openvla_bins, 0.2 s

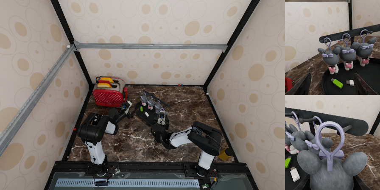R 141 154 889, 18 -64 74, 98 8 -17, 59. L -64 79 904, 71 -53 46, 69 66 -31, 73. Camera 893, 2 -65 -76

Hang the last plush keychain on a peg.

130 125 126 131 125 132 130 128 128 128 128 128 128 200
